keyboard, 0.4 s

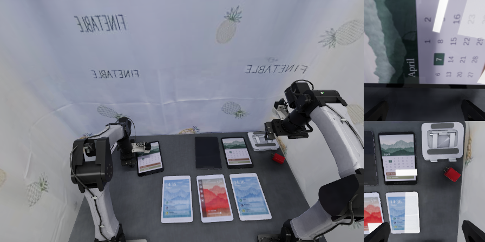R 367 564 415, 0 98 22, 100 0 3, 91. L -290 792 463, -1 100 3, 23 3 -97, 92. Camera 812, -2 74 67, 100 3 0

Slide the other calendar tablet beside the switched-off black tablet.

L> d1
